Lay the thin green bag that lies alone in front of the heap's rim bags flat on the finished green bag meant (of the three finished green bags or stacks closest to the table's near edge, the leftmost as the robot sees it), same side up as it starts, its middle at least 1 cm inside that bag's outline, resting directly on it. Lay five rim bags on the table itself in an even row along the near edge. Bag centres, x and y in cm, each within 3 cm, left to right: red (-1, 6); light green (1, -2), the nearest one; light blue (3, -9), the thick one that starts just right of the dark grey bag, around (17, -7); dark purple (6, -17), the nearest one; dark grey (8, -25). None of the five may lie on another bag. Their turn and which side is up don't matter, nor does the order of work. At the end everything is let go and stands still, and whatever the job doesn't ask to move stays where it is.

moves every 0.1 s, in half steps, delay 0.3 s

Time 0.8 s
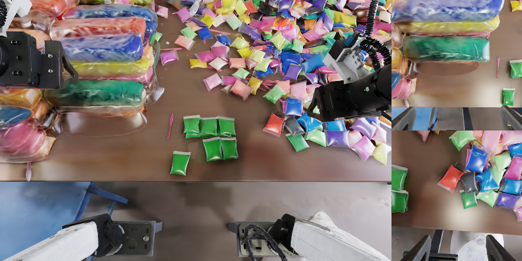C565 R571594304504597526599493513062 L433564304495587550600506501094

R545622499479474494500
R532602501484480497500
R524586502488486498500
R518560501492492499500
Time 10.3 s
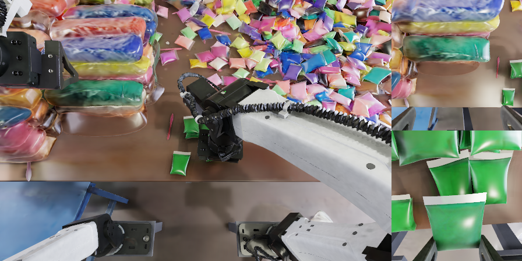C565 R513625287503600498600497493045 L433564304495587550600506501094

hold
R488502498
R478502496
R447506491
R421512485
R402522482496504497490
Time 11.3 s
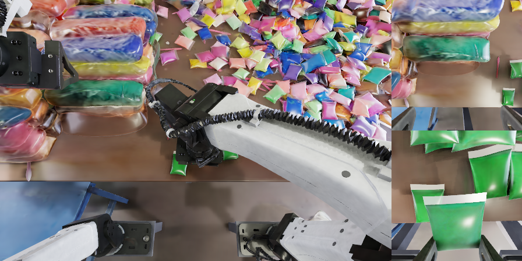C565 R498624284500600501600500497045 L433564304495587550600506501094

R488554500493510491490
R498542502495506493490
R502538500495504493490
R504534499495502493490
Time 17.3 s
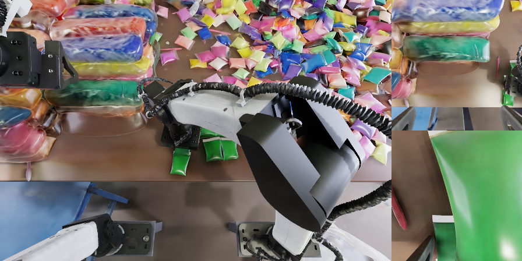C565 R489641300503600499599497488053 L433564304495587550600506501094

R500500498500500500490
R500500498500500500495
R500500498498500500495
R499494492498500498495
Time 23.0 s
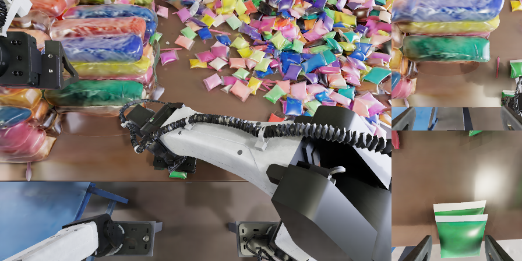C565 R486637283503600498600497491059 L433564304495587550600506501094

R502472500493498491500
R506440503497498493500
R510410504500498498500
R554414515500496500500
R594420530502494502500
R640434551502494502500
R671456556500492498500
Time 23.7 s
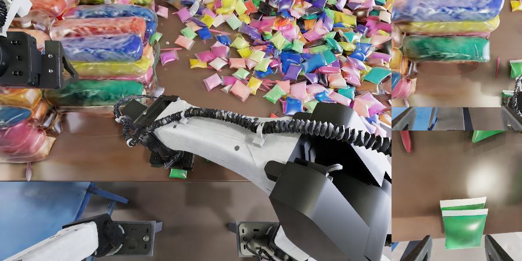C565 R485633284505600497600495492059 L433564304495587550600506501094

R680474554497488495500
R676480551496486497500
R670478552500488500500
R668476552502490500500
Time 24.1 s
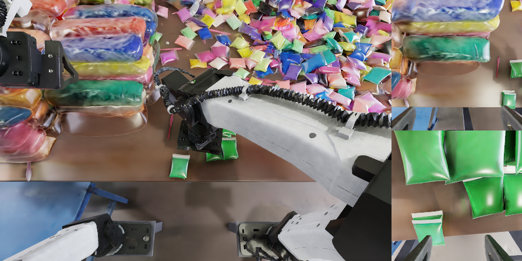C565 R505626294502600499599498487059 L433564304495587550600506501094

R660480549502496500500
R654484550504504501500
R640492551506518499507
R628500560508530499507
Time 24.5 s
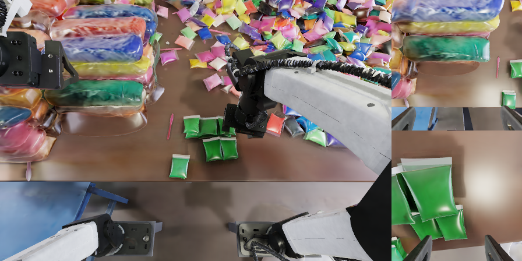C565 R533626305502600497598497482059 L433564304495587550600506501094

R596516554508528499500
R574528553511522498500
R542524541509510497500
R525518534506504499500
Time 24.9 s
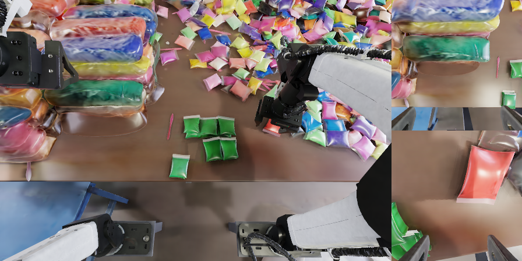C565 R556628310501600496594497466065 L433564304495587550600506501094

R516504527506502499500
R515494523507500497500
R513486520509500497500
R513484520509500497500
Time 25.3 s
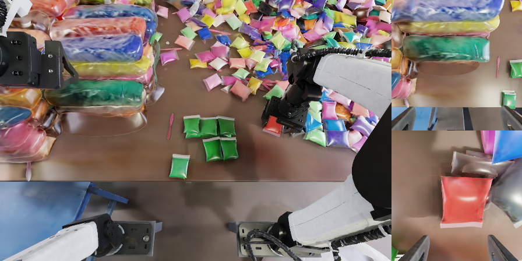C565 R561634313501600494592497460065 L433564304495587550600506501094

R513486520509500497500
R513486518509500497500
R513484518509500497500
R510486514506500499500
R507490509
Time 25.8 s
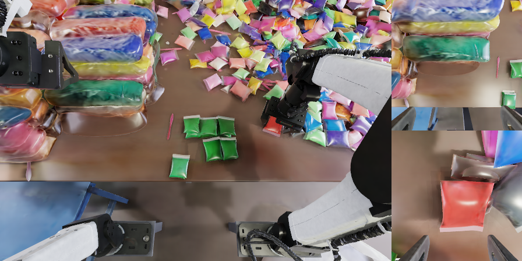C565 R562635314501600495591497460065 L433564304495587550600506501094

R503494505
hold
hold
hold
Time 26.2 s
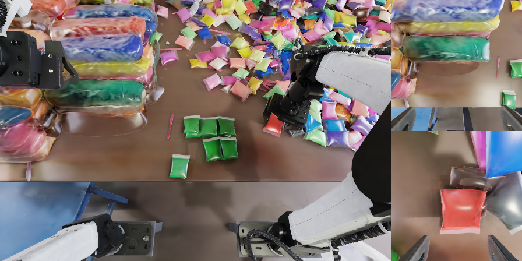C565 R563634316501600497591498459065 L433564304495587550600506501094

R502506500
R504516501
R504526501500502500500
R502536498
R499544492
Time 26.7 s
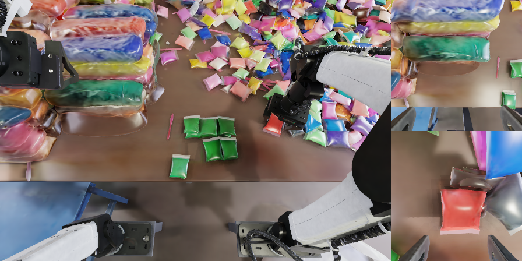C565 R564633317501600498591498460065 L433564304495587550600506501094

R498550486494502501500
R497548479490502500500
R497542479490502500500
R497534481492502501500
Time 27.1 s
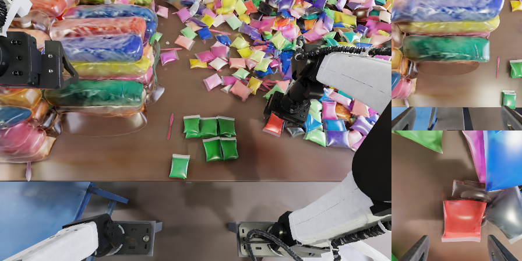C565 R564634319502600502591499459065 L433564304495587550600506501094

R495532479492502501500
R496530477489502502500
R496530477489502502500
R496528477489502502500
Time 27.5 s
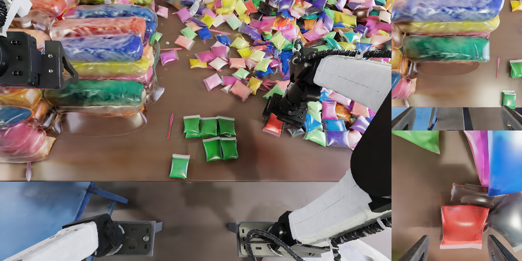C565 R565637320502600502591499459065 L433564304495587550600506501094

R495524479489502502500
R496514485494502501496
R499506494
R499502496500502500492
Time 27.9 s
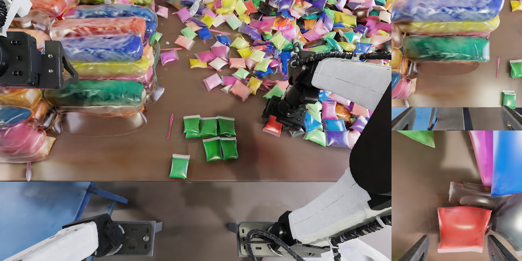C565 R564639318502600500591498459065 L433564304495587550600506501094

R498498500500502500494
R500498502500500500474
R500498502500500500477
R500498502500500500487
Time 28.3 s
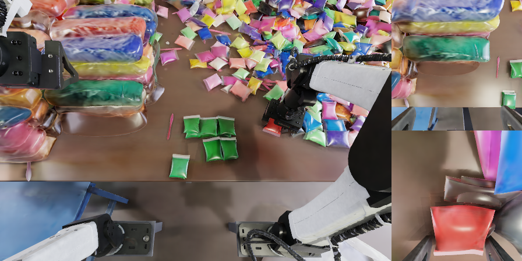C565 R564641316502600497591497459058 L433564304495587550600506501094

R500498502500500500487
R500498502500500500487
hold
R498486500496500501490
R494472497492500501490
R491450494496500501490
R486430486
R472438451496490501490
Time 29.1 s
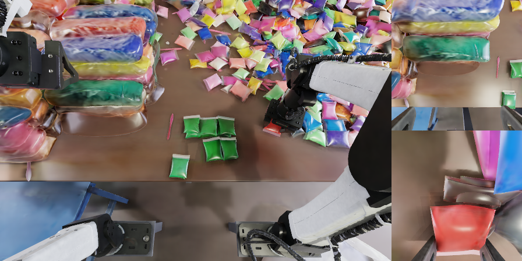C565 R564640317502600497591497459047 L433564304495587550600506501094

R458440424498480500490
R437452388500464500490
R428472356494452501490
R431488355500446500490
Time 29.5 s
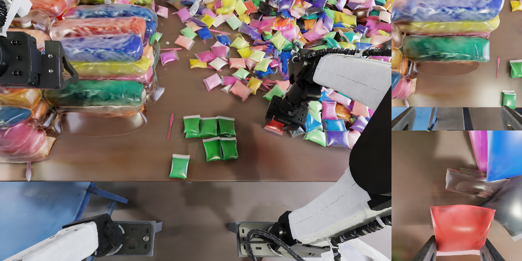C565 R563635315502600496591497459047 L433564304495587550600506501094

R439494368510446500490
R457512404512454500490
R469528440512464500490
R483536479504476501490
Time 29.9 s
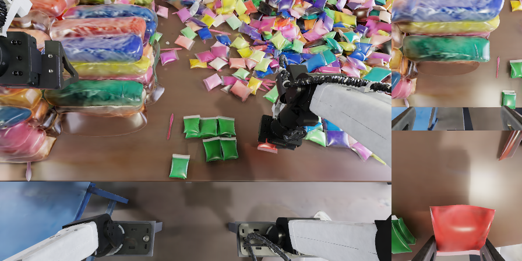C565 R552631295502600497598497478047 L433564304495587550600506501094

R490532498498484500490
R494520511502488500490
R494518509502490500490
R495512507504492501490
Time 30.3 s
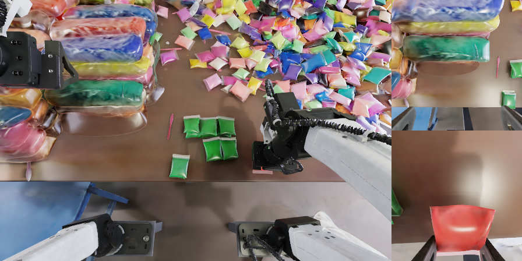C565 R547636283502600498600497493047 L433564304495587550600506501094

R495512503504492501490
R496512499502492500490
R496510497502492500490
R496508497502492500490
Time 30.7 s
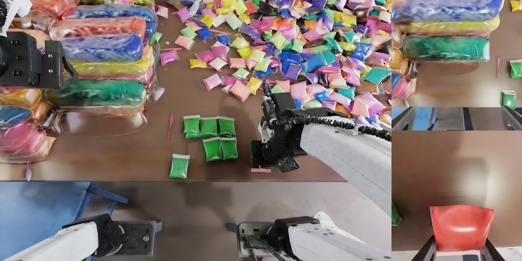C565 R547638285502600498600498494047 L433564304495587550600506501094

R496508497502492500490
R496506497500492500514
R496506497500492500513
R496504497500492500510
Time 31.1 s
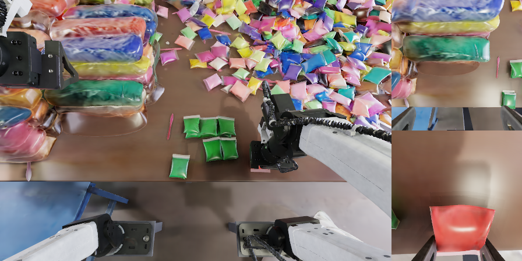C565 R547639285502600498600498494047 L433564304495587550600506501094

R496504497500494500500
hold
hold
hold
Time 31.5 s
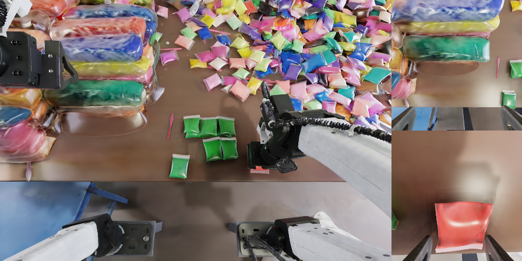C565 R547639285502600498600498496059 L433564304495587550600506501094

hold
R500486500492500499500
R500474498484500499500
R500450498486500500500
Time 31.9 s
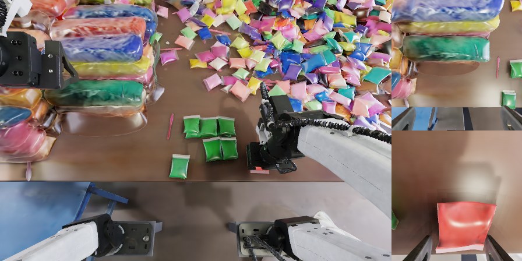C565 R546640285502600498600498498059 L433564304495587550600506501094

R500426500490500498500
R515424505498500500500
R531428511504498501500
R565446537502492502500
R593460562498486502500
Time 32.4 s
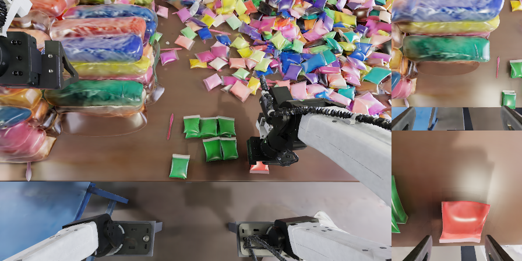C565 R546635287503600495600497499059 L433564304495587550600506501094

R612474583496472501500
R613486588495458503500
R610488583500450500500
R604486582506446499500
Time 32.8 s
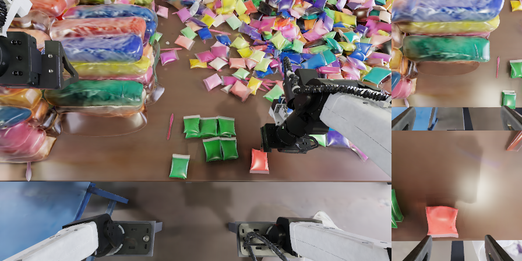C565 R556628295502600498600498500059 L433564304495587550600506501094

R579504562506452499500
R561520549506460499500
R536528530502472500500
R524522526502484500500
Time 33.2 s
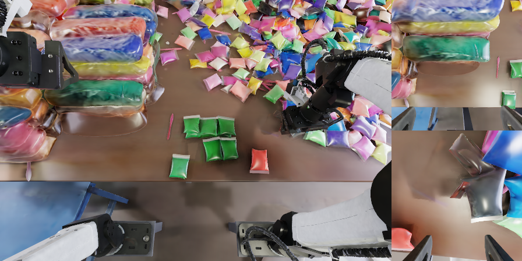C565 R573629309502600499598498519059 L433564304495587550600506501094

R518506523504492501500
R517496521
R515490519506502499500
R515488519506504499500
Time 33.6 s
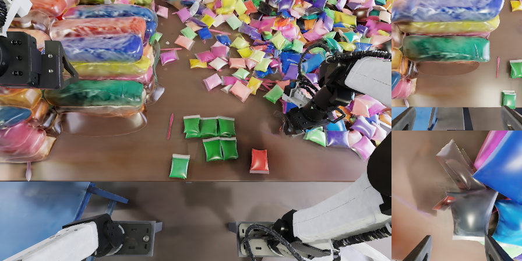C565 R577635311501600497594500534059 L433564304495587550600506501094

R515488517504504499500
R515488517504504499500
R512492512
R506498503
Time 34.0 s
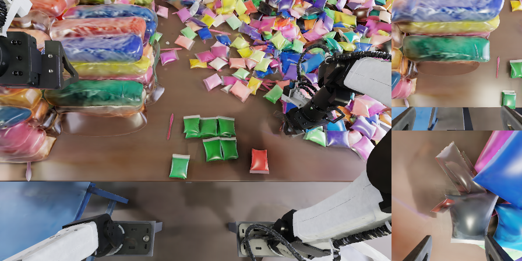C565 R577635312502600498594499535059 L433564304495587550600506501094

hold
hold
hold
hold
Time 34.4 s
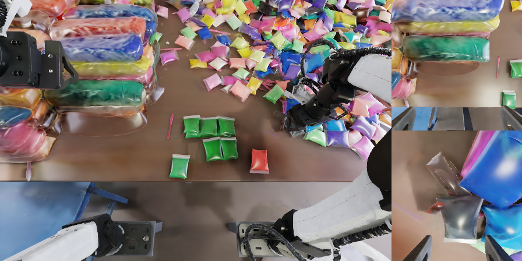C565 R579634314502600500594498534059 L433564304495587550600506501094

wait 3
R496506499
R496514501
R496522501
R495528503
R495528503
R495530503
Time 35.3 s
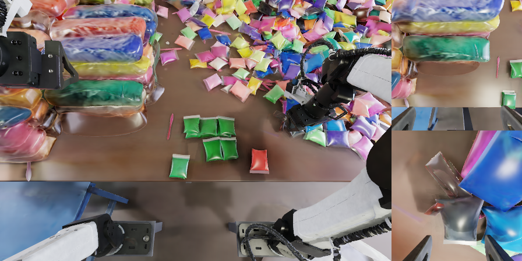C565 R579634314502600499594498534059 L433564304495587550600506501094

R494526499
R492526497
R493522495
R493520495
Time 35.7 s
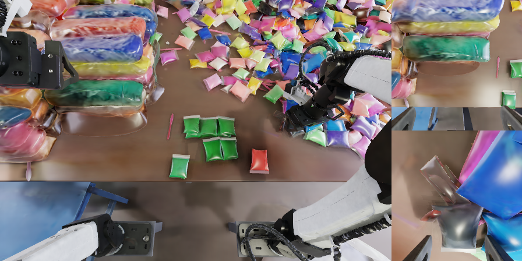C565 R579636315502600499594498534059 L433564304495587550600506501094

R493520495
R493518493
R495514495
R496508497
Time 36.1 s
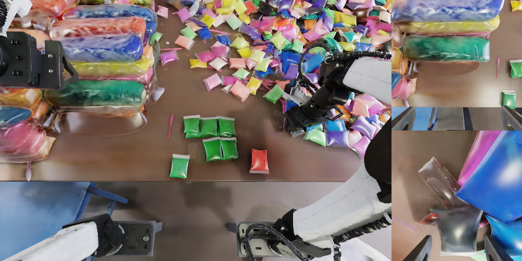C565 R580637315502600500594498534059 L433564304495587550600506501094

R498502502502500500494
R498500500502498500494
R498498500500498500460
R498498500500498500460
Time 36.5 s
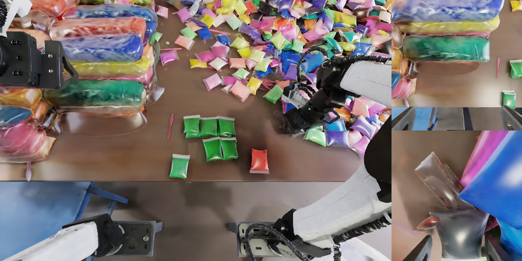C565 R579640314502600499594498533058 L433564304495587550600506501094

R498498500500498500467
R498498500500498500467
R498498500500498500467
R498498500
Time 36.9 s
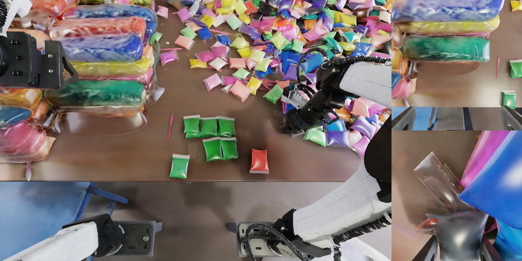C565 R579640314502600499594498533046 L433564304495587550600506501094

R493492491498498502490
R489486480493498503490
R489464470493500503490
R488442460493500503490
R504430450498496502490
R521424445504490501490
R562446431500478502490
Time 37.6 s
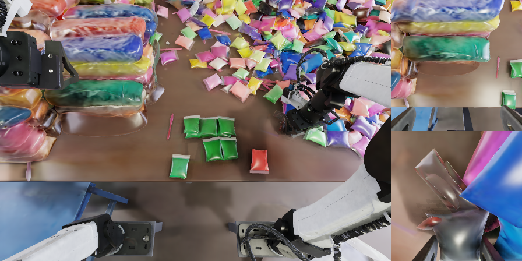C565 R579639313502600498594499533046 L433564304495587550600506501094

R597470417495470503490
R620488408493460505490
R626492409493450505490
R625492415495440505490
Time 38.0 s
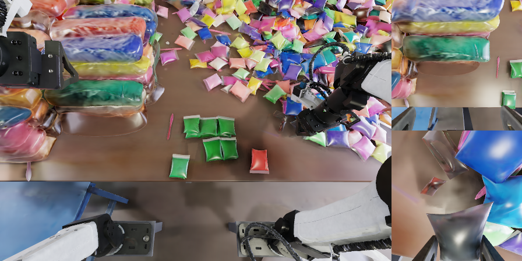C565 R585631308503600501593497537046 L433564304495587550600506501094

R628494424497434506490
R622494433500434502490
R614496438500434498490
R583510451500442498490
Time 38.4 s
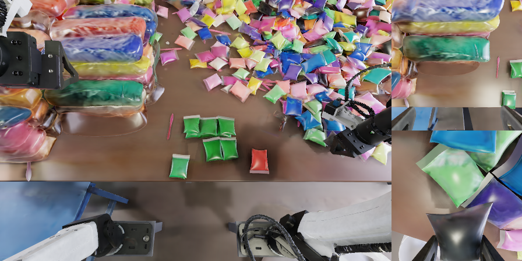C565 R607631294502600500586498551046 L433564304495587550600506501094

R565524464500452498490
R541530482500466500490
R529528497500478500490
R520518501500488500490
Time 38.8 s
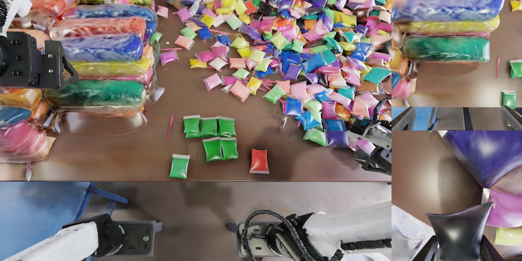C565 R623633284502600501571498571046 L433564304495587550600506501094

R518512503500494498490
R516508503
R514506500
R512506500
